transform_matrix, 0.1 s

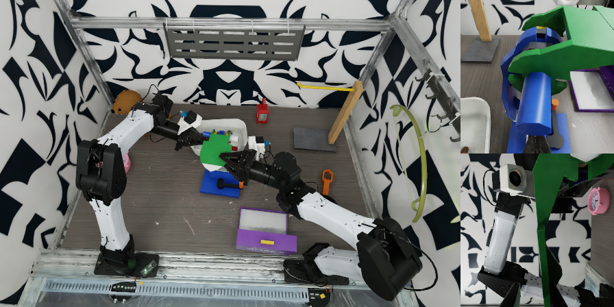R 247 -3 288, 35 93 0, -1 1 -100, 24. L 360 67 219, -11 -93 -35, -99 11 1, 0. Camera -169 -36 925, 56 2 -82, 4 -100 0
right matrix: 0.935 -0.012 0.355 0.247 -0.355 0.009 0.935 -0.003 -0.015 -1.000 0.004 0.288; gripper: 0.024
left matrix: -0.030 -0.993 -0.112 0.360 -0.347 0.115 -0.931 0.067 0.937 0.011 -0.348 0.219; gripper: 0.000

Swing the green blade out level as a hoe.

right matrix: 0.937 0.000 0.350 0.247 -0.350 0.013 0.936 -0.003 -0.005 -1.000 0.012 0.293
left matrix: -0.045 -0.992 -0.114 0.359 -0.325 0.122 -0.938 0.067 0.945 -0.006 -0.328 0.230
